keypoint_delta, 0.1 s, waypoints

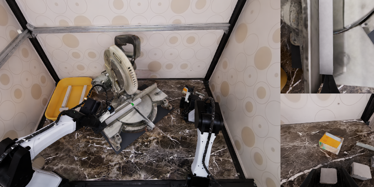R 311 860 675, 11 40 91, 99 1 -13, 41. L -211 770 426, 24 90 37, 64 14 -76, 0. Camera 882, -1 77 64, 100 1 0

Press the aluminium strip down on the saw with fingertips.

R495473473491501500500501501 L500500500500500500500500500
